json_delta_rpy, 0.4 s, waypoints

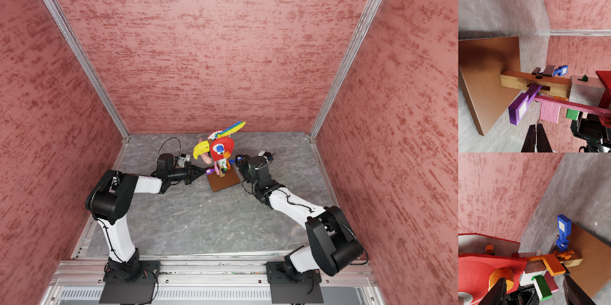R 394 -109 198, 84 38 -38, -21 -42 -88, 52. L 403 64 109, 36 -88 -30, 12 -28 95, 0. Camera -124 -60 889, 64 0 -77, 0 -100 0

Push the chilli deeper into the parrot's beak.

{"right": {"position": {"x": -34.6, "y": 2.0, "z": 3.6}, "rotation": {"roll": -19.2, "pitch": 0.1, "yaw": 5.6}}, "left": {"position": {"x": -0.1, "y": 0.1, "z": -0.1}}}
